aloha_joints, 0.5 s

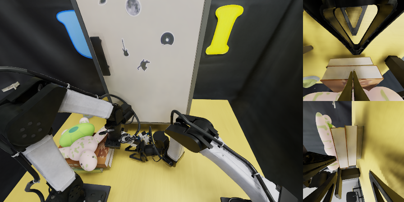R joints 53 159 71 75 -43 83, 225 182 68, -12 98 -15, 0 -15 -99, 69. L joints -24 99 47 -45 -9 62, 226 244 125, -3 20 -98, -100 -7 2, 0. Camera -82 -2 702, 74 12 -66, 10 -99 -6
[-0.413, 1.726, 0.823, -0.782, -0.165, 1.084, 0.00, 0.928, 2.782, 1.242, 1.316, -0.745, 1.441, 0.76]

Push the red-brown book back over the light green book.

[-0.294, 1.707, 0.759, -0.720, -0.172, 1.197, 0.82, 0.986, 2.863, 1.444, 1.206, -0.688, 1.455, 0.75]
